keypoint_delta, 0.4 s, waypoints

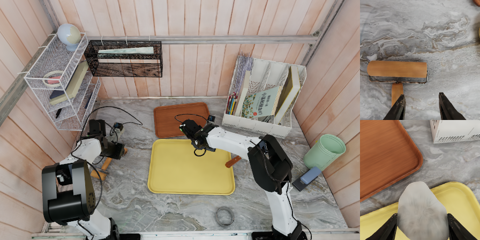R 127 809 534, 28 78 57, 92 -4 -39, 64. L -277 809 476, 14 90 42, 96 -1 -29, 45. Camera 880, 0 78 63, 100 0 0

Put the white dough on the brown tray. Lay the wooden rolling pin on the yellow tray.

R499497500540498484464501516 L472491499503508482480505491
